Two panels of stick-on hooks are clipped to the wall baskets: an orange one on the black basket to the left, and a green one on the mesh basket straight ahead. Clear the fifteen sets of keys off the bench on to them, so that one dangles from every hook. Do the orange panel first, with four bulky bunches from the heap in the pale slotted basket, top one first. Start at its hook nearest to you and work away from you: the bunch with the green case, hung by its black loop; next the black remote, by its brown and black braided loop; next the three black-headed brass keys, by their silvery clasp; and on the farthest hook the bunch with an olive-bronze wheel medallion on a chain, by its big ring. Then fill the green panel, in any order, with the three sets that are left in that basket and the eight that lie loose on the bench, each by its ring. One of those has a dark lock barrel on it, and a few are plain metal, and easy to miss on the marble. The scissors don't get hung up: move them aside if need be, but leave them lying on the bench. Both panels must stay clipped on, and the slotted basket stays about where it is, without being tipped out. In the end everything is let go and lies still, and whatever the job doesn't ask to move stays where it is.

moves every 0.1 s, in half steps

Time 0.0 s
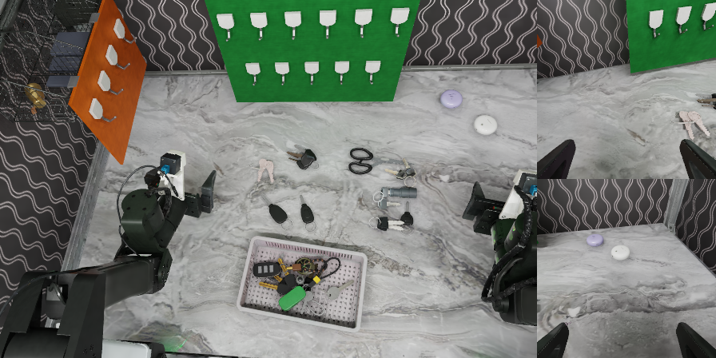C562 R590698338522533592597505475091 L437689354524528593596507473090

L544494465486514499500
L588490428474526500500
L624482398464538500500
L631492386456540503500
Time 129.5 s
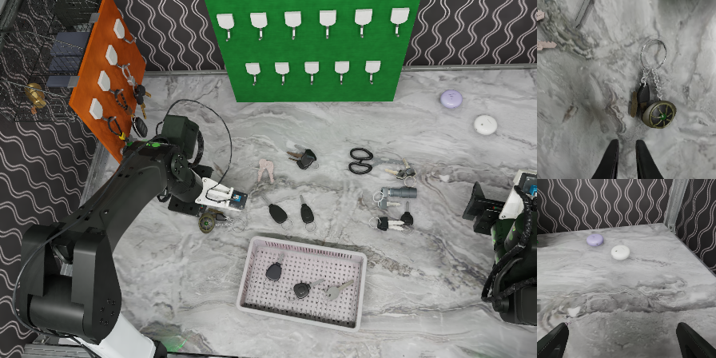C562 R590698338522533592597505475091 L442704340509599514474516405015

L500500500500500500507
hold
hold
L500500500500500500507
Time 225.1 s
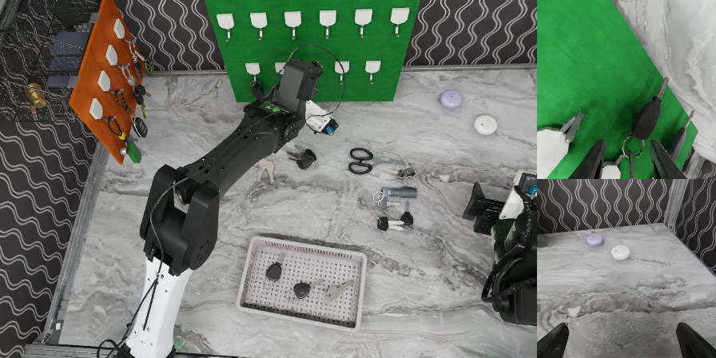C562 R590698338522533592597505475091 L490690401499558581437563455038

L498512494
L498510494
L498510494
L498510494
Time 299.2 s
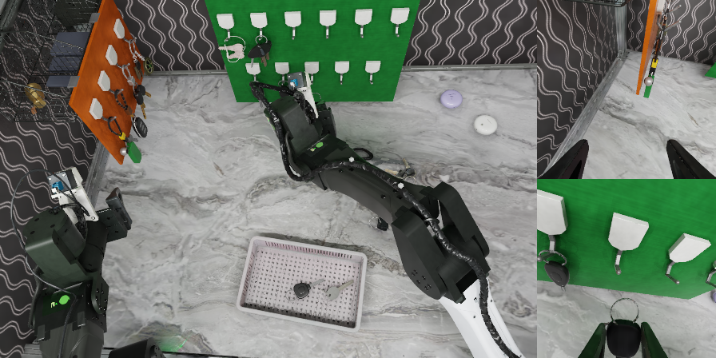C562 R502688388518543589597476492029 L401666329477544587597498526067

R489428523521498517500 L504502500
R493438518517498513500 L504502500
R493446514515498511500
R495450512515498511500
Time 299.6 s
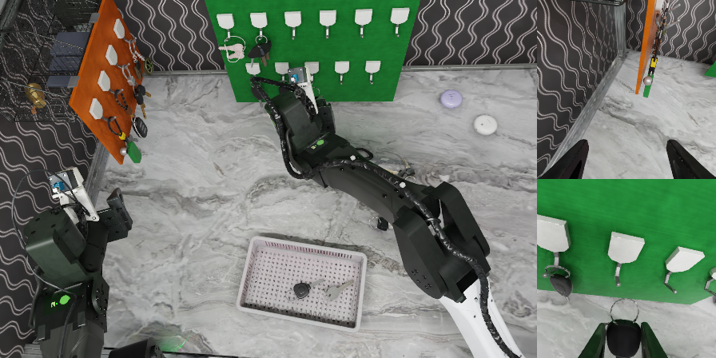C562 R502686390517541590597478491029 L401666329478544587597498526067

R495450510515498511500
R495452510513498509500
R497454510513498509500
R497454510513498509500
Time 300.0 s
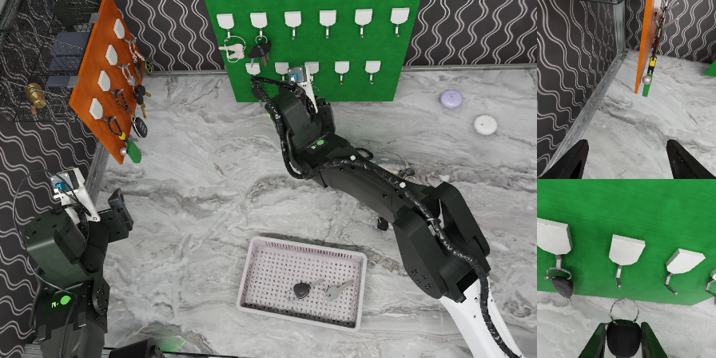C562 R501685390517540590597479492029 L402666329478544587597498525067

R497454510513500509500
R497454508513500509500
R497454508513500509500
R497454508513500509500
R497454508513500509500
R497454508513500509500
R497456508512500507500
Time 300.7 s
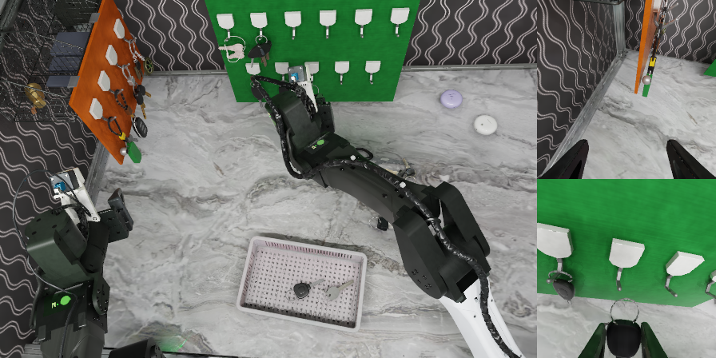C562 R501684390516539591598480491029 L402666329478544587597498525067

R498460506510500507500
R500464504508500505500
R500468504506500504500
R502470502
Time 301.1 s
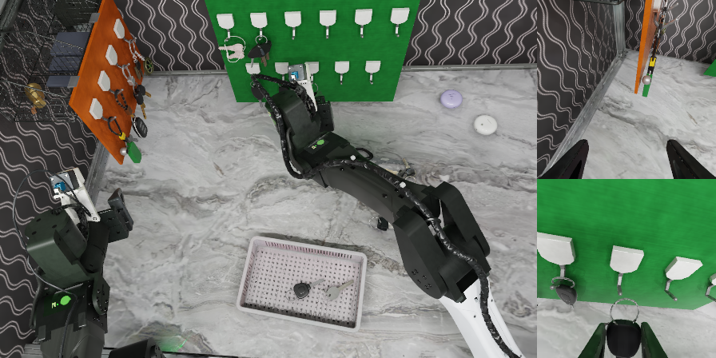C562 R501683391516538591598482491029 L402666329478544587597498525067

R502470502
R502472502
R502472502
R502474508
R503476514
R503478516
R503492516
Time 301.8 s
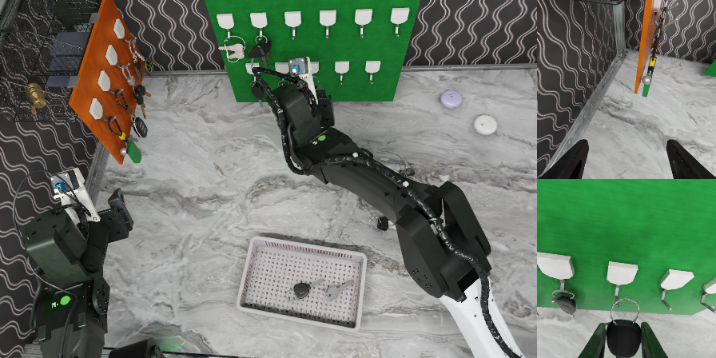C562 R501679393515535592598484490029 L402666329478544587597498525067

R501506516
R497516516
R497522512
R496530506494498496500
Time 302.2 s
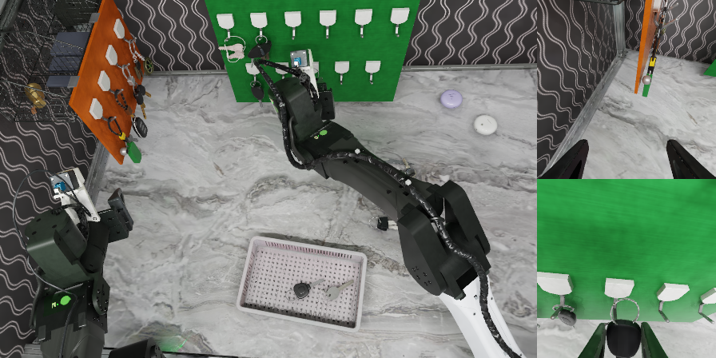C562 R501677395515533593598485489029 L402666329478544587597498525067

R498534502494498494500
R498532500494498494500
R498530500494498494500
R498530500494498496500
R498530500494498496500
R498530500494498496500
R498530500494498496500
R498530500494498496500
R500528500494498496500
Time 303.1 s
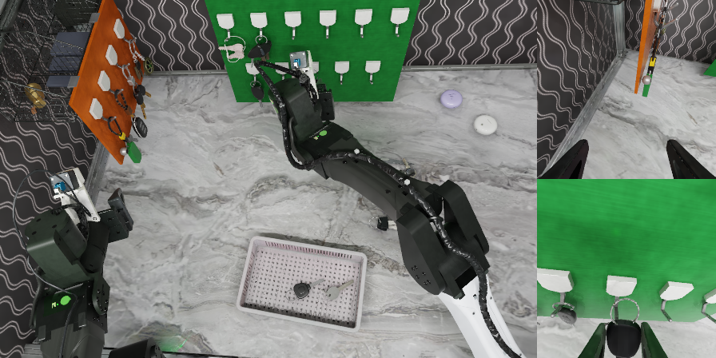C562 R501678395514534593598485490029 L402666329478544587597498525067

R500524500494498496500
R502516500
R502508500
R502506498
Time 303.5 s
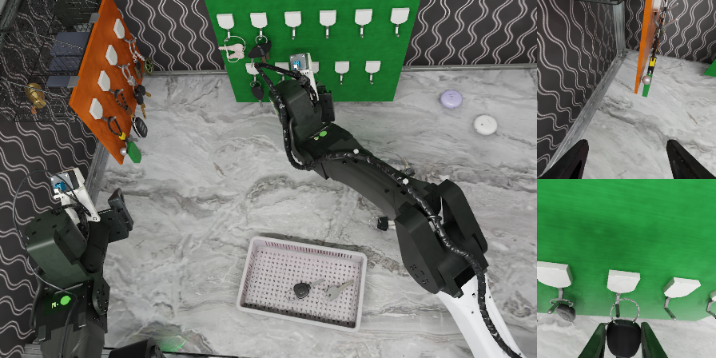C562 R501680395514536592598484491029 L402666329478544587597498525067

R500506498
R500506498
R500506498
R500506498
R500506498
R500506498
R500506498
R500504498
hold
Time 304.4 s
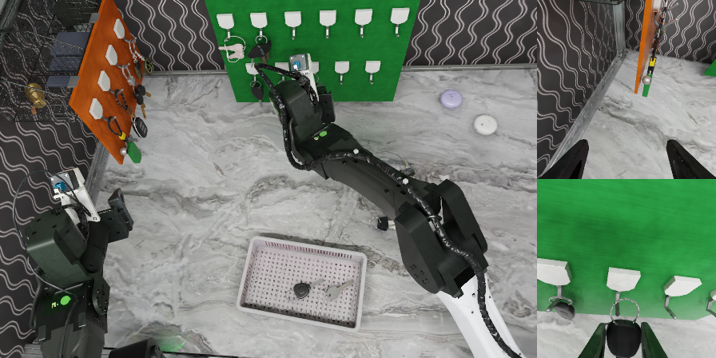C562 R501681395514536592598484491029 L402666329478544587597498525067

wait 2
R498506502
R498512502
R498518504
R496514504
R496510506
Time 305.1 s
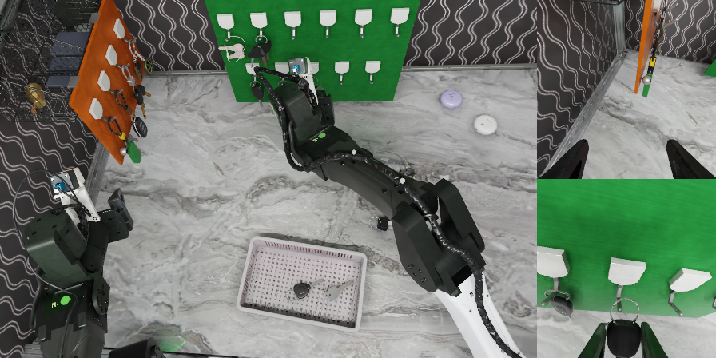C562 R501684395515538591598482492029 L402666329478544587597498525067

R496508506
R497506508
R497502508506500504500
R495502510506500504500
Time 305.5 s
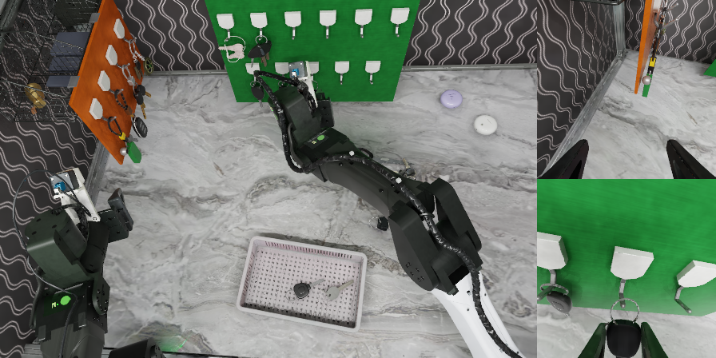C562 R501687395515538591598481492029 L402666329478544587597498525067

R497502512506502504500
R497506512506502504500
R497500510506502504500
R499498510506500504500
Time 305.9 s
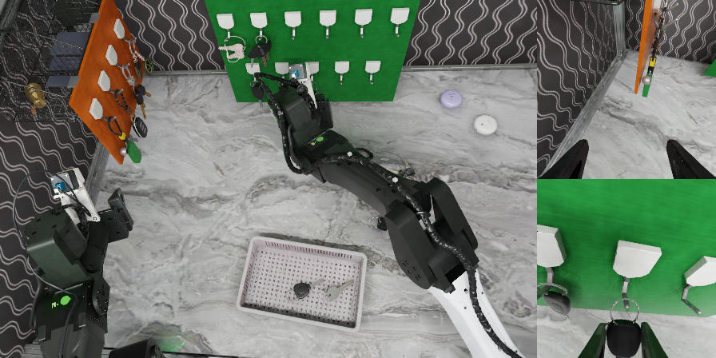C562 R501689396515538591598482492029 L402666329478544587597498525067

R499504510
R499504512
R501504510
R498500506
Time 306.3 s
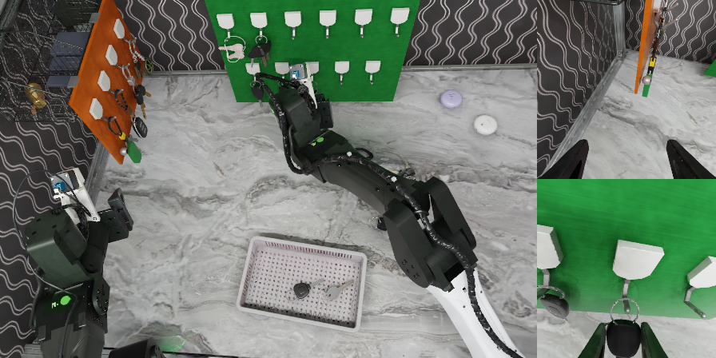C562 R501690397515537592598482491029 L402666329478544587597498525067

R498500504
R498500504
R498500504
R498498504
R498498504
R498498502
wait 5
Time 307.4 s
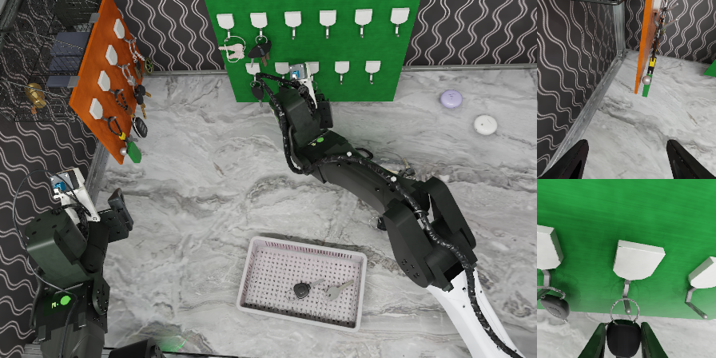C562 R501690397515537592598482491029 L402666329478544587597498525067

hold
hold
hold
hold
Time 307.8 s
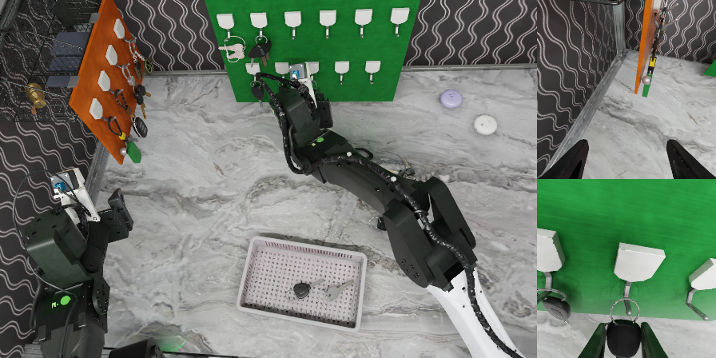C562 R500689398514536592598483491029 L402666329478544587597498525067

hold
hold
R502502500500502500514
R502502500500502500514
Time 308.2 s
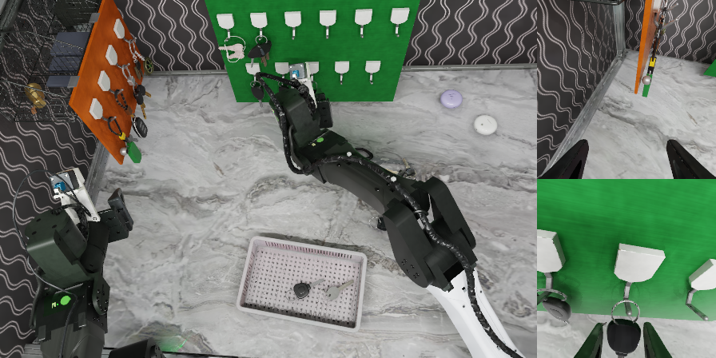C562 R500689398514536592598483491037 L402666329478544587597498525067

R500502500500502500509
hold
hold
hold
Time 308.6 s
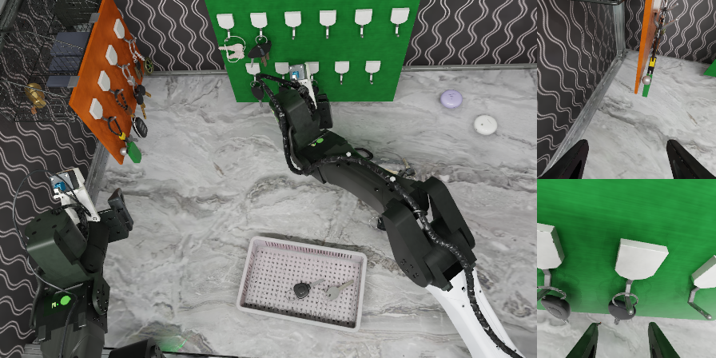C562 R500690398514536592598483491042 L402666329478544587597498525067

R502496500
R502496500
R502494500
R502494500
R502494500
R502494500
R502494500
R502496500
R500496500
R502496500
R502496500
R500496500
hold
R502496500
hold
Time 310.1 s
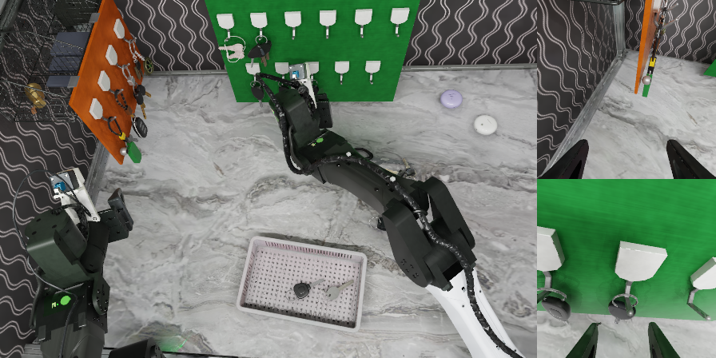C562 R500690398514536592598483491042 L402666329478544587597498525067

R499480476
R495464450
R495450426498498498500
R489418413500494500500
R480396403500482496500
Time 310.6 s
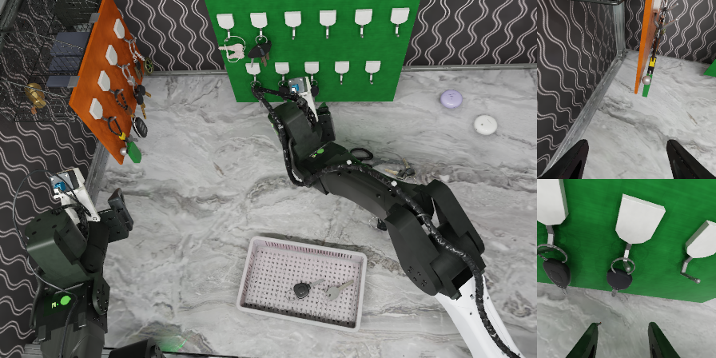C562 R501693390516540590597478493042 L402666329478544587597498525067

R480402399493470490500
R483434391483456477500
R481464387474444466500
R475488381467434460500
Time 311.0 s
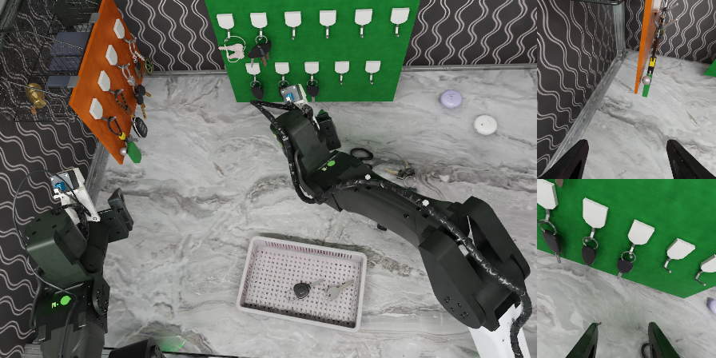C562 R499681374503546589594469513042 L402666329478544587597498525067

R470496376465428458500
R468500370465422460500
R471502364467420460500
R473506359468418464500
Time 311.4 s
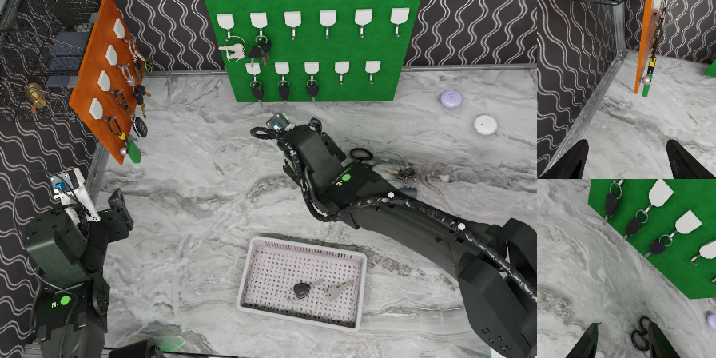C562 R496682358484560578577457548042 L402666329478544587597498525067

R473510357470416464500
R475516355470414466500
R477520351470412468500
R478524345468412472500
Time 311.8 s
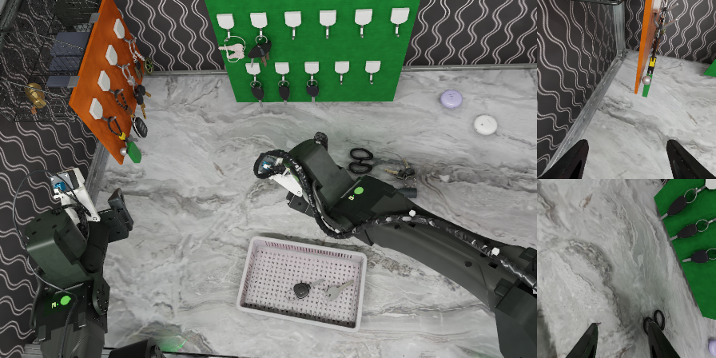C562 R493683343470572563550455574042 L402666329478544587597498525067

R480526341468410474500
R482530337469408478500
R486532335471408482500
R489534330469408486500
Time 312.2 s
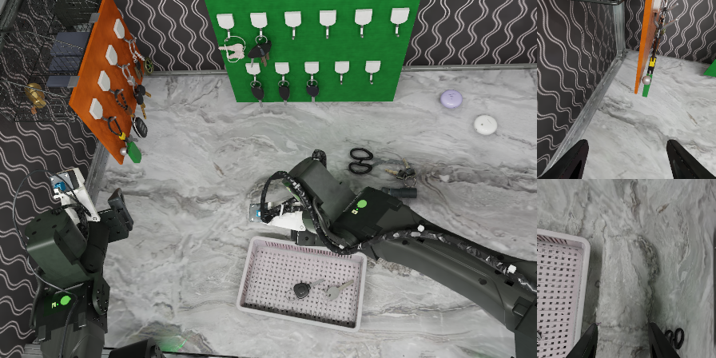C562 R488688322457583535506464593042 L402666329478544587597498525067

R489532328469408490500
R494534346469418492500
R499536360472428494500
R507540395473450492500
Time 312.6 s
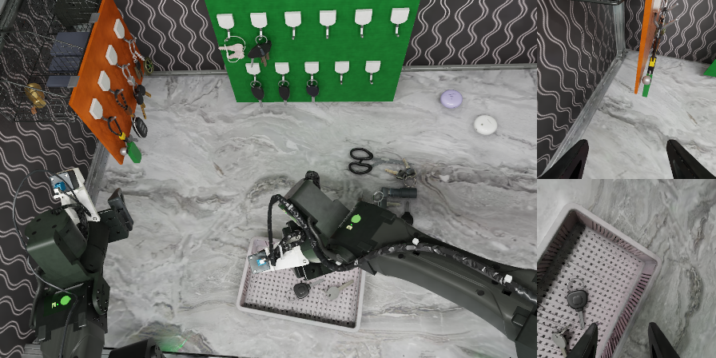C562 R485693305453587510472474592042 L402666329478544587597498525067

R513548421475468490500
R516556441475480488500
R519568449475486484500
R521572451473488482500
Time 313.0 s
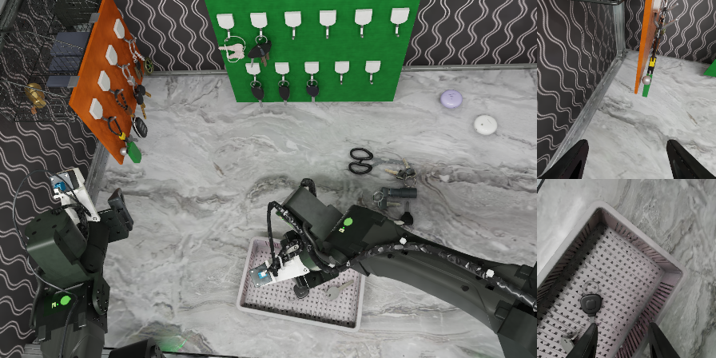C562 R485699302455589503464479591042 L402666329478544587597498525067

R521570453475490482500
R521566453475492482500
R521564453475492482500
R519546455477492487500
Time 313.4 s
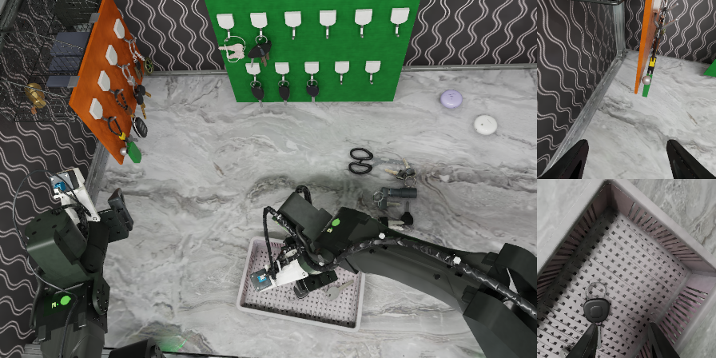C562 R486707301461592498462486592042 L402666329478544587597498525067

R517528457481494491500
R515512459484494495500
R515508459484494495500
R515508459484494495500
R515508459484494495500
R515508459484494495500
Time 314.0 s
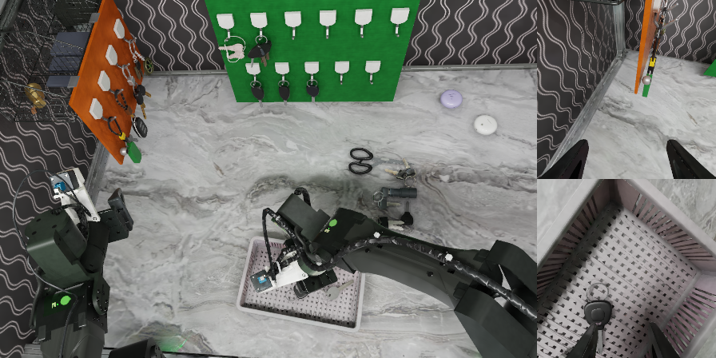C562 R487709300463593496462489592042 L402666329478544587597498525067

R515508459484494495500
R514508463486494495500
R512506471490494497500
R509504483494496498500
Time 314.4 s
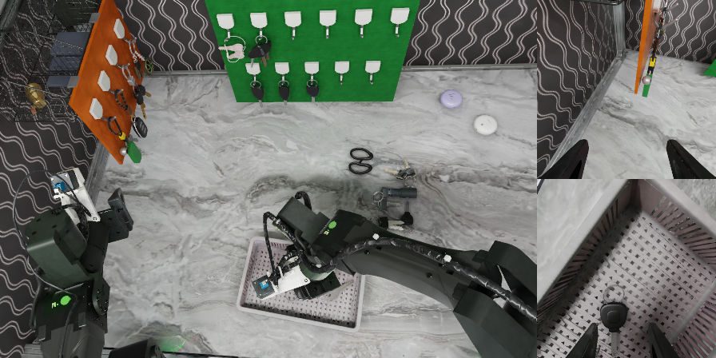C562 R488710296464593490460494591042 L402666329478544587597498525067

R505502490
R505500492
R506500494
R506500494
R506500496
R504500496
R504500496
R504500496
R504498498
R504498498
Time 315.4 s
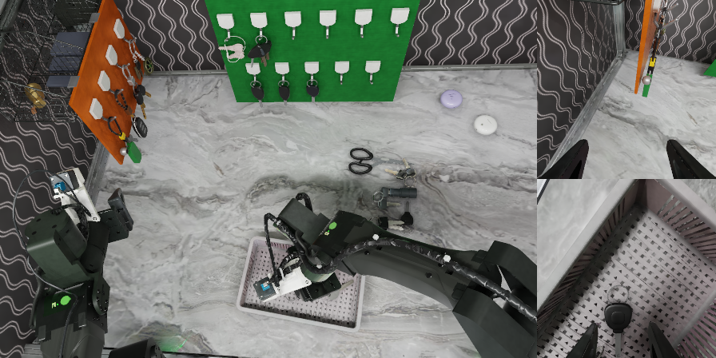C562 R488710296465593489459496591042 L402666329478544587597498525067

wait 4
R500504498500500498500
R500510498498500496500
R498514496
R496520496498500494500
R496522496498500494500
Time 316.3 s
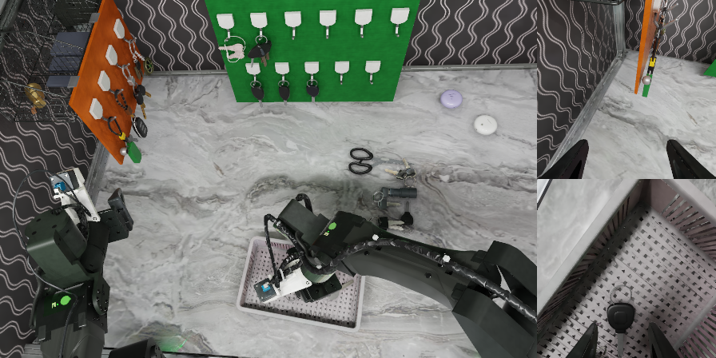C562 R488711295465593488459497591042 L402666329478544587597498525067

R496526498496500492500
R498528500496502492500
R498526500496502494500
R496522502498502494500
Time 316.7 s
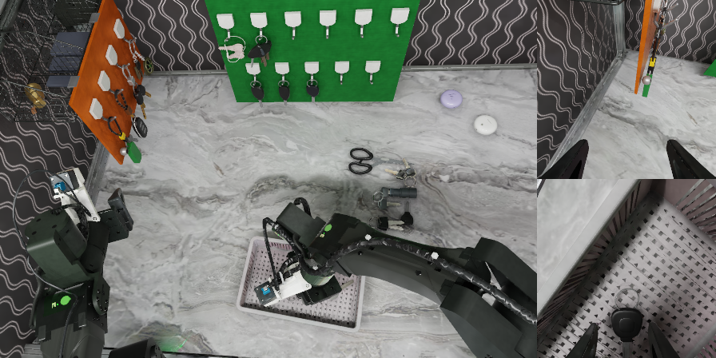C562 R489714294468594486458500591042 L402666329478544587597498525067

R496522502498502494500
R496522502498502494500
R496524502498502494500
R496524502498502494500
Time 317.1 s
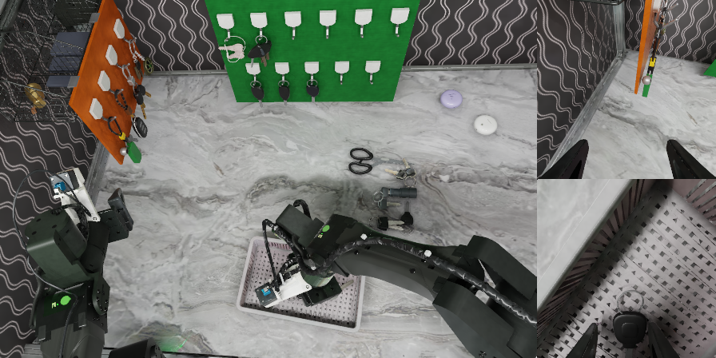C562 R490716293470594484458502591042 L402666329478544587597498525067

R496522502
R496518502
R494514504
R494512504
R494512504
R494512504
R494512504
R494512504
R494512504
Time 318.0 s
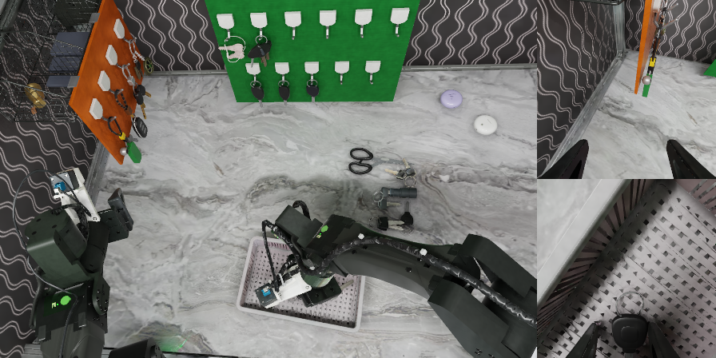C562 R489717293471594483458503591042 L402666329478544587597498525067

R500500500500500500500
R500500500
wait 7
R502504498500500498495
R502506498498500498495
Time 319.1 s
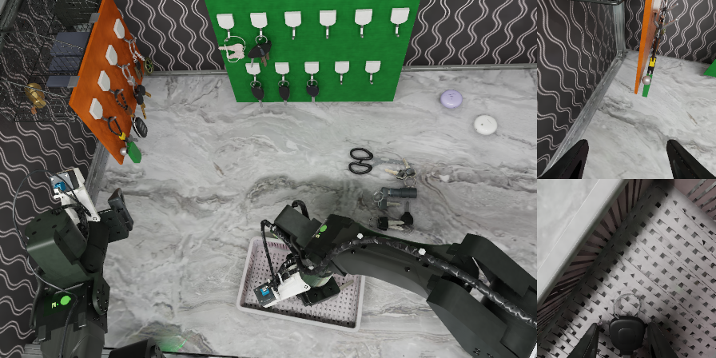C562 R489717294470594483458503591040 L402666329478544587597498525067

R502506498498500498494
R504504498498500498494
R504504498498500498494
R506506496498500498494
